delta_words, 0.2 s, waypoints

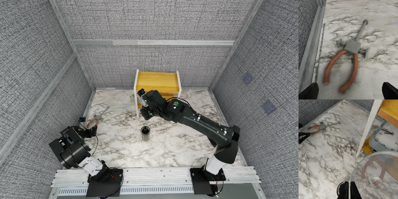R -26 565 411, -49 67 56, 74 -1 67, 4. L -420 820 434, 6 51 86, 100 -2 -6, 92. Camera 882, 1 76 65, 100 -1 0

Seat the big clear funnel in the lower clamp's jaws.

R left 2 down 26 away 29 tipnear 1 tipright 1 close 4 L left 10 down 19 away 29 tipaway 2 cw 2 open 1
